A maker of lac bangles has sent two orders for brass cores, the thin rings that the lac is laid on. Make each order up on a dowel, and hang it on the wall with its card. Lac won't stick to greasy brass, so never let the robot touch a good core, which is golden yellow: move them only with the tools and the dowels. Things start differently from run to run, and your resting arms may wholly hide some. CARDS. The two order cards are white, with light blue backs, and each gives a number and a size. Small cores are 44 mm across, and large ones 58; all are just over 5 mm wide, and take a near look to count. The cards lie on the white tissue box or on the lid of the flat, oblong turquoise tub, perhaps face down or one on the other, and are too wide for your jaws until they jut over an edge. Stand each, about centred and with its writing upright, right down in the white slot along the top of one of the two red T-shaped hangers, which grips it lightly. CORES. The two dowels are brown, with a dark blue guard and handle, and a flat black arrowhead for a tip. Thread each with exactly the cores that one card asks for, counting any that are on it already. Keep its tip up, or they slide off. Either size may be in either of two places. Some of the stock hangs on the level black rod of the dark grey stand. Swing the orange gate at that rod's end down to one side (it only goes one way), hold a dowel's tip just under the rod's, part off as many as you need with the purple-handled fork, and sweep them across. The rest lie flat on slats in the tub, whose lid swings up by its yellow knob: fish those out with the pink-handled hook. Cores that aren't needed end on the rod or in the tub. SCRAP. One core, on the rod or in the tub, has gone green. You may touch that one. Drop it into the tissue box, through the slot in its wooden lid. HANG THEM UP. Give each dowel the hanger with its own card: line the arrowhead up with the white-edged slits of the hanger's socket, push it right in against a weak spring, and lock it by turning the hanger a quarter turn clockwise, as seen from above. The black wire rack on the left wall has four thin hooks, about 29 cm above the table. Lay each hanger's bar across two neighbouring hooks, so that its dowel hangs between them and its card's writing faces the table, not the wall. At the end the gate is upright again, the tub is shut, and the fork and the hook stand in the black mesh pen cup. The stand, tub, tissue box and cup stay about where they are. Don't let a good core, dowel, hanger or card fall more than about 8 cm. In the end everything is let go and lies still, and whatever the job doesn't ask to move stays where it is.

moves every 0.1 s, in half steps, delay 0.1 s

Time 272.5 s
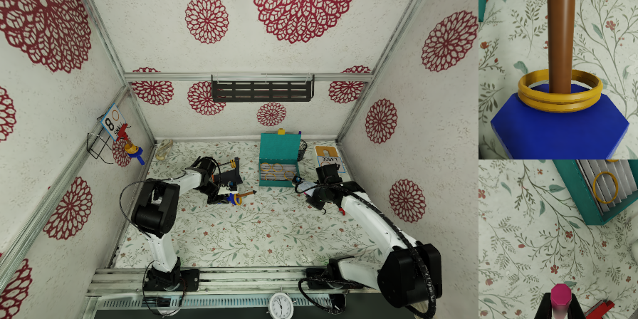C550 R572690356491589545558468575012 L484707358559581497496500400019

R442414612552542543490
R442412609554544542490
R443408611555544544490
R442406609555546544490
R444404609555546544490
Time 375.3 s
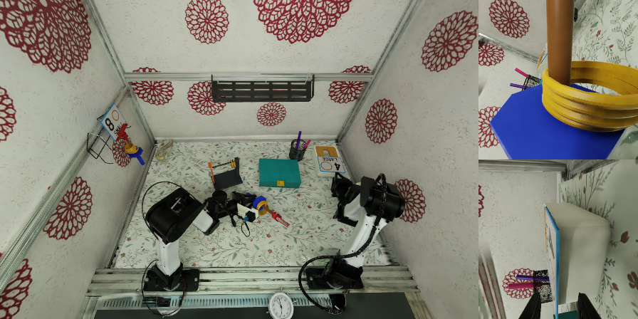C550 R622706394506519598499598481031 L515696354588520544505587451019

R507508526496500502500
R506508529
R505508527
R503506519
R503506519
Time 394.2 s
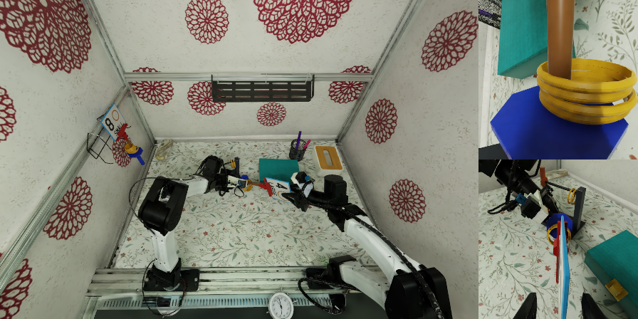C550 R544673352424541550556502583038 L496703383566563541487563424019

hold
R511496494
R519492488 L504498498
R537480471
R550470458
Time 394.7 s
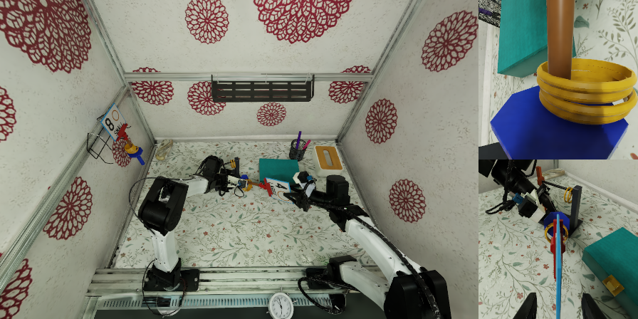C550 R547673352425541552558503582038 L496703383565564542486563424019

R550468453499494498500
R543470453499490498500
R518482461497488499500
R504494469497488499500
R492498477497488499500
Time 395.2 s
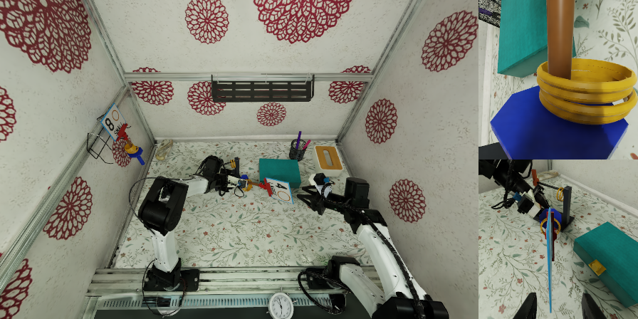C550 R558668347426541554560502580038 L496703383565564542486563424019

R493494486500490500500
R494490492502492499500 L489488492502494495490
R495488496503494501500 L476478485502488490490
R496490497 L456462473504476482490
R497496499 L439452471508464476490
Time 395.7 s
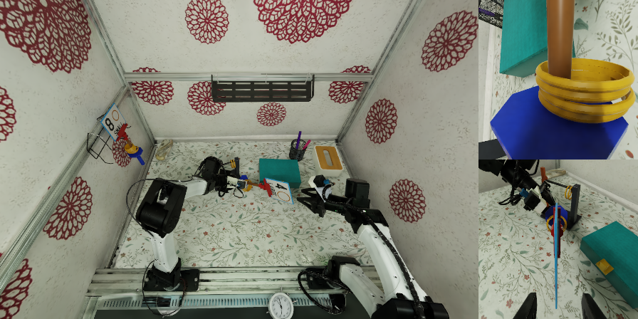C550 R557668345424542550556503583038 L494702381565562543489564424019

L449462484507468478490
L446462492510464477490
L442462497511460474490
L425464487511452469490
L421456492513450468490
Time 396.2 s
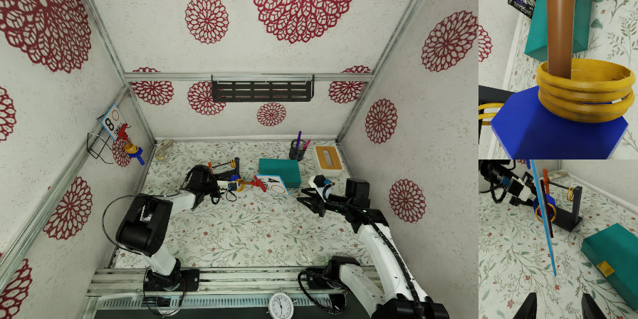C550 R557667344424541550556502583038 L484695374563552558512567427019

L422450498516448467490
L421450501518448466490
L420454502518446466490
L417456501517446464490
L416456504519446463490
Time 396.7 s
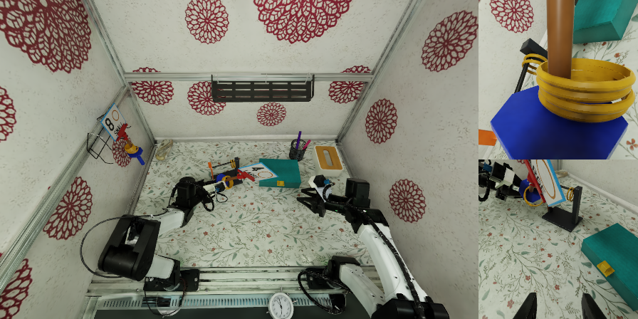C550 R557667344424541550556502583038 L470689369550536579546566441019

L413456503519446463490
L413456503520446465490
L413456503522446464490
L412458504522444464490
L409462503522444464490
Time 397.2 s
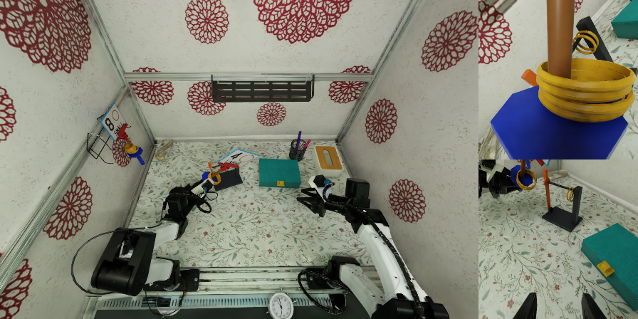C550 R557667344424541550556502583038 L458685368533524591569560459019

L408462501523444463490
L407462499523444463490
L405462500523444463490
L405468500523442463490
L402478499522442464490
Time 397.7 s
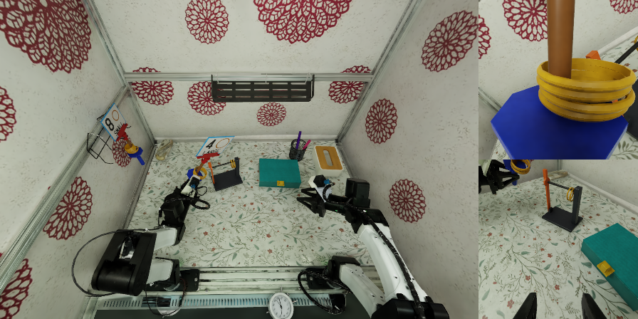C550 R557667344424541550556502583038 L445681368509512599587547486019

L404486498522442464490
L402490498522442464490
L403488497522442464490
L403486497523442463490
L404484498524442465490
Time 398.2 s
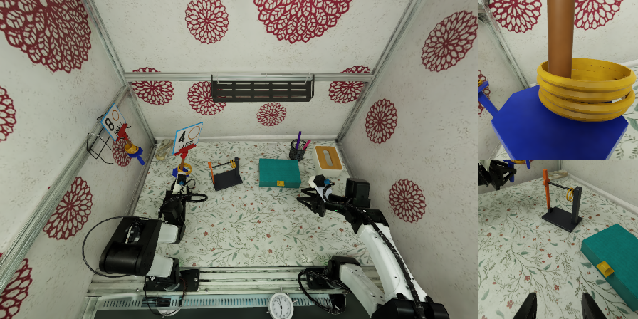C550 R557667345424541550556502583038 L432682370481507598594530516019

L405484505526442464490
L406486506526442464490
L406492506524442465490
L406500506524442465490
L409510507523442466490
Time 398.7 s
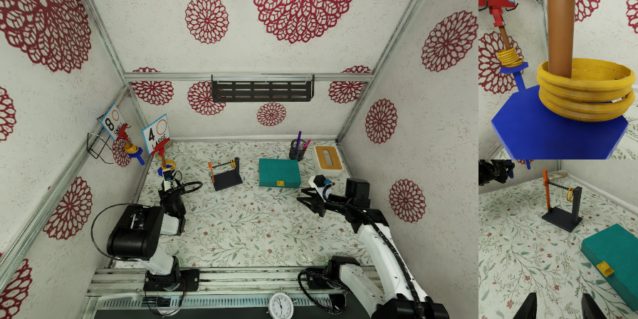C550 R557667345424541550556502583038 L417680374452504588588507548019

L413520507519444467490
L434520499512456476490
L439524496508462480490
L445530495503468485490
L445534499501470486490
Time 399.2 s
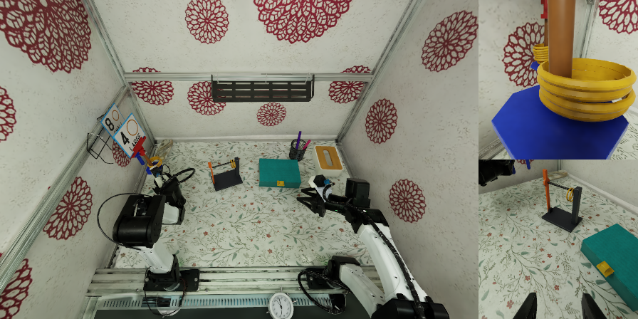C550 R557667345424541550556502583038 L408680377436505576576489564019

L453534500499474489490
L463530495498480492490
L469524492497484495490
L469520489496486497490
L468518490496488497490
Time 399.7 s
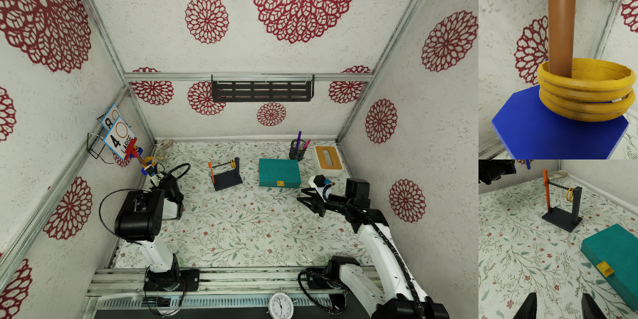C550 R557667345424541550556502583038 L402682379430507571569484570019

L467516493497490499490
L469514493496492500490
L478514496496492500490
L485514497496494500490
L490516498496494500490
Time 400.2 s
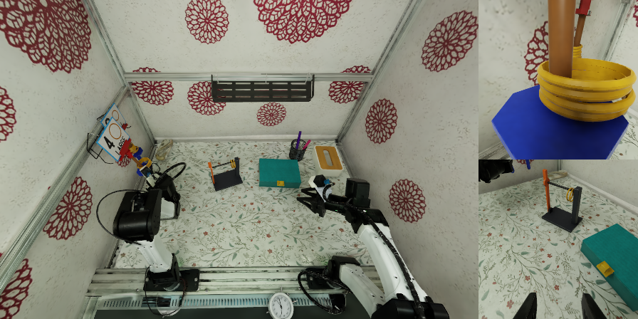C550 R557667345424541550556502583038 L398682378428507569567483572019

L489516497496494500490
L489516497496494500490
L489516497496494500490
L491514496496494500490
L493510495
L495504496
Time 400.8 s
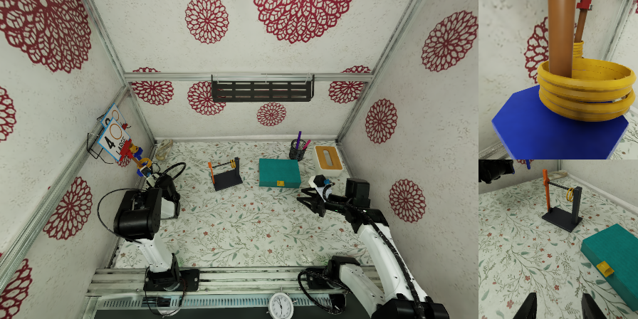C550 R557667345424541550556502583038 L397684378427509568567484573019

L495500496
L496500497
hold
hold
hold
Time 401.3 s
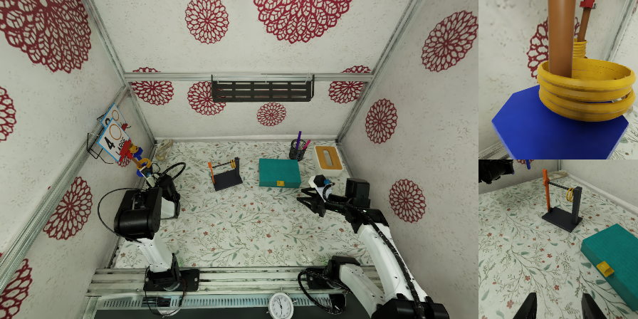C550 R557667345424541550556502583038 L397684378426509567565485574019

hold
L493500499
L484500499
L465500498
L455500501
L467500506
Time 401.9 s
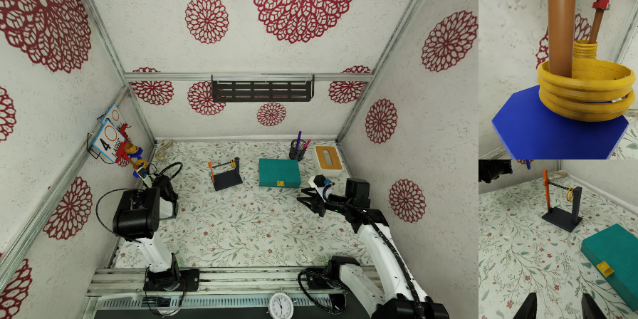C550 R557667345424541550556502583038 L392684376424509564563484576019

L476500510501508502490
L484500513501510502490
L484498513502510504490
L489492510504508503490
L492490511505508504490
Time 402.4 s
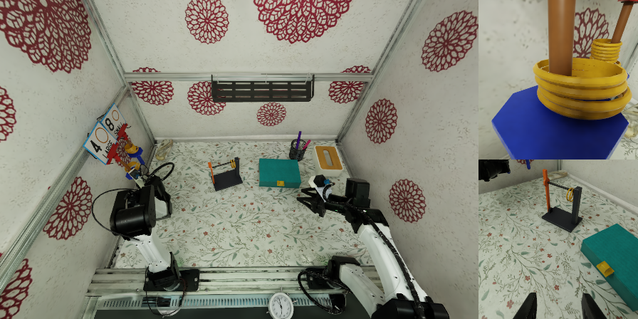C550 R557667345424541550556502583038 L385687375423511563562485577019

L495488512505510504490
L490490512505508504490
L489490510505508504490
L495488512506508503490
L497488511506508503490
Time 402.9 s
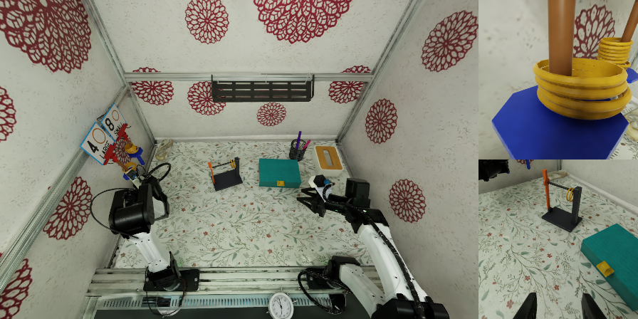C550 R557667345424541550556502583038 L381688376424511564562486577019

L498486510506508503490
L501486511506506503490
L503486510506506503490
L506484511506506503490
L506484508506506503490
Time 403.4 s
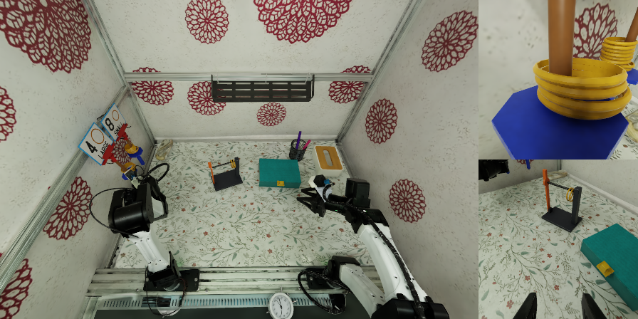C550 R557667345424541550556502583038 L380688376424511564562485577019

L506484508505506504490
L506484508505506504490
L506486508505506504490
L505490504504504503490
L502494504
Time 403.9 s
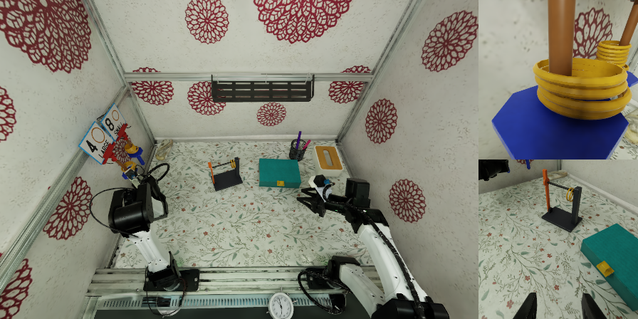C550 R557667345424541550556502583038 L380687377425509566564485575019

hold
hold
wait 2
L500506500
L500510500
L500516500
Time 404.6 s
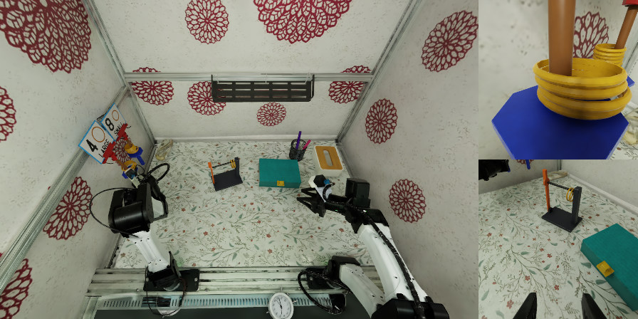C550 R557667345424541550556502583038 L381686377426508566565485575019

L500520500
L502520499
L502518499
L502518499
L502518499
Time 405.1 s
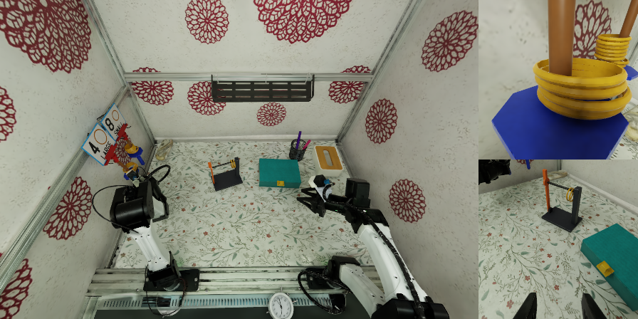C550 R557667345424541550556502583038 L381690377426509566565485575019

L503516496
L503514496
L503514496
L503514496
L503514496
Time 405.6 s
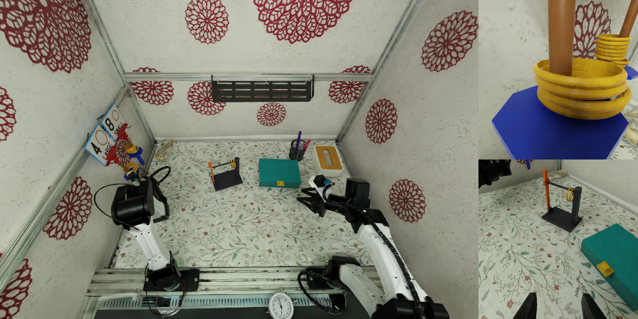C550 R557667345424541550556502583038 L380690377426506566565484574019

L503514496
L503514496
L503514496
L503514496
L502514495
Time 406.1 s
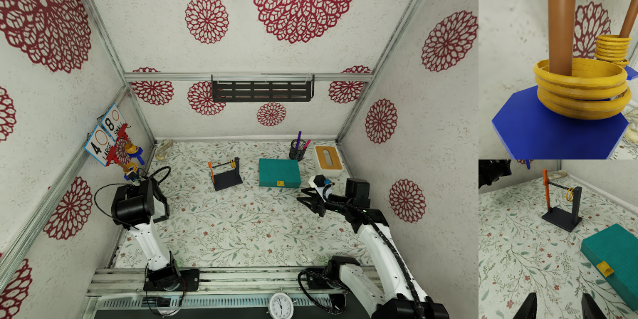C550 R557667345424541550556502583038 L380690378426506566565484574019

L500514496
L500514496
L500514496
L503514496494500497490
L503514496494500497490
L503512496495500498538
L500512496495500498538
L501512497496500497530
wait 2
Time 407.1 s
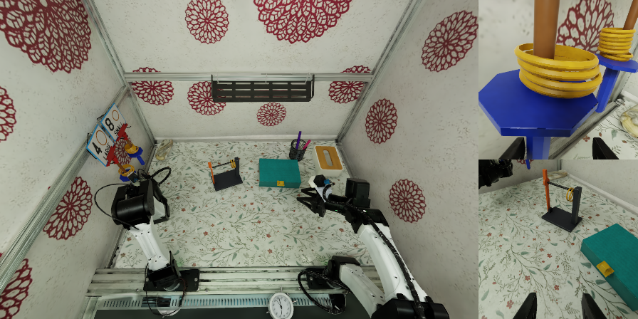C550 R557667345424541550556502583038 L381692376425508566564485575056

L499496503
L497496504
L507496496
L519494488
L536494470
L548490459
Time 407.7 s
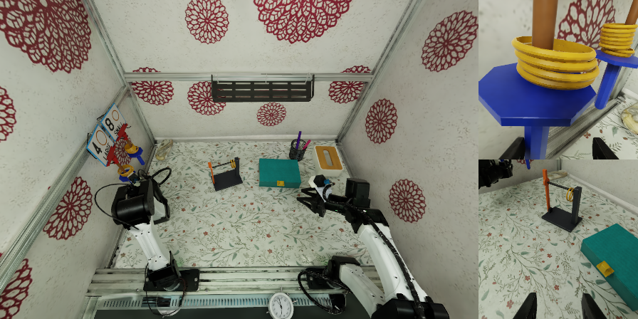C550 R557667345424541550556502583038 L382694375426511566565486575056

L543474462508498503500
L531458465514496504500
L524456469515496503500
L523462470514496504500
L519466476514496504500
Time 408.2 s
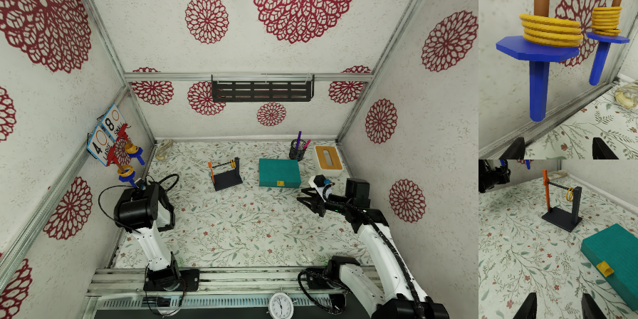C550 R557667345424541550556502583038 L391696369427514567566488574056

L515468481513496502500
L511466483513496502500
L511466483513496502500
L511468483513496502500
L513472482511496503500
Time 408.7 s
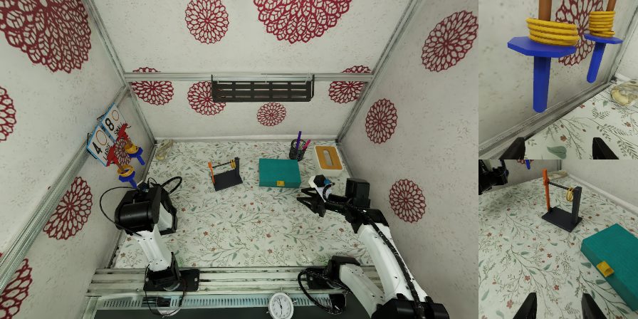C550 R557667345424541550556502583038 L394695366427513567566487574056

L508472485511496503500
L503470489513496502500
L501470493513496502500
L499470494513496502500
L500472496512498501500
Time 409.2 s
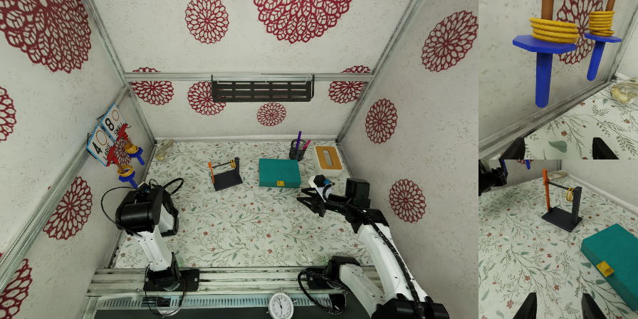C550 R557667345424541550556502583038 L395695364426512567565488575056

L500472496510498502500
L501476497510498502500
L501486497
hold
hold
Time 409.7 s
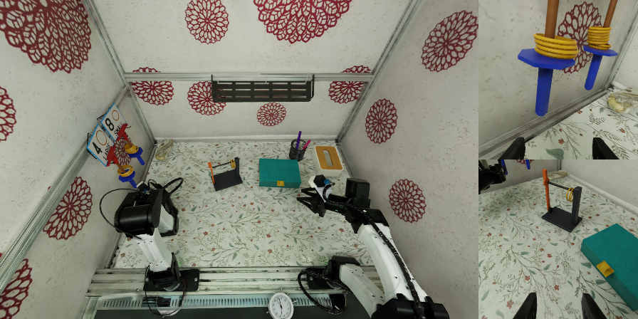C550 R557667345424541550556502583038 L395691364426508566565484575056

hold
hold
hold
hold
hold
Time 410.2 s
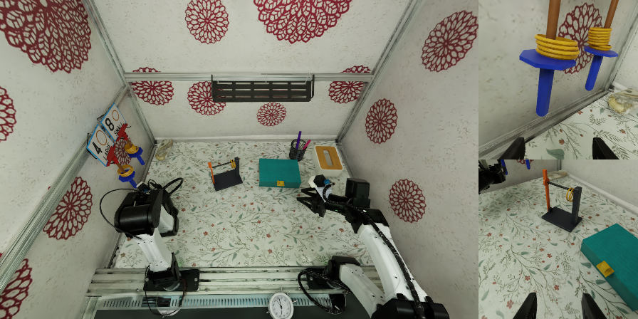C550 R557667345424541550556502583038 L395691364425508566564484575056

hold
hold
hold
hold
hold
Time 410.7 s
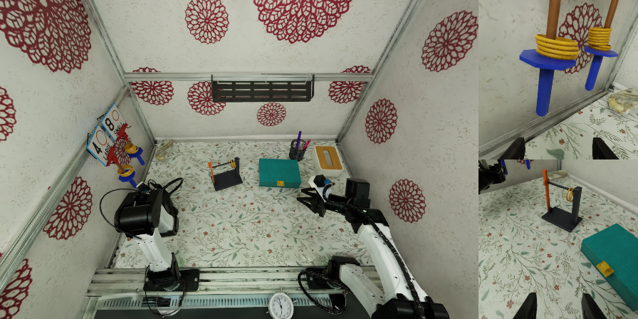C550 R557667345424541550556502583038 L395691364425508566564484575056

hold
hold
hold
hold
hold
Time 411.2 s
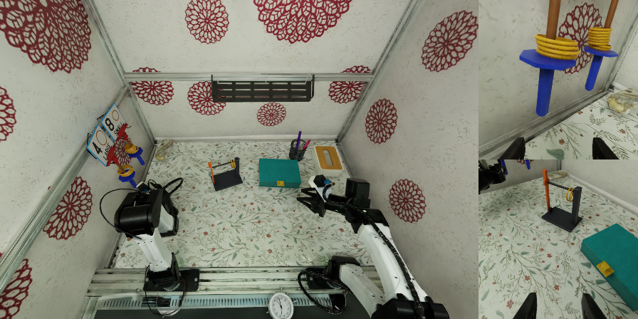C550 R557667345424541550556502583038 L395691364425508566564484575056

done
